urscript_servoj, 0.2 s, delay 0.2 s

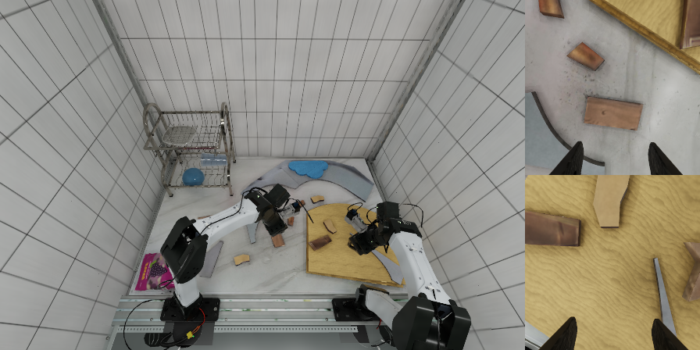R joints -14 63 46 -60 -14 -42, 208 -312 102, 26 17 -95, 51 -86 -1, 59. L joints -47 102 82 -48 7 18, 267 -14 111, 14 -34 -93, -91 -41 1, 57. Camera -115 49 892, 64 0 -77, 0 -100 0
servoj([-0.2442, 1.0910, 0.8050, -1.0550, -0.2386, -0.7380]) # right
rq_move(92) # right
servoj([-0.8202, 1.7852, 1.4301, -0.8462, 0.1258, 0.3062]) # left
rq_move(98) # left

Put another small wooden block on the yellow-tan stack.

servoj([0.2817, 1.4420, 1.0855, -1.0250, 0.0117, 0.1410]) # right
rq_move(100) # right
servoj([-0.4108, 1.6149, 1.1699, -0.7636, 0.3924, 0.8184]) # left
rq_move(105) # left
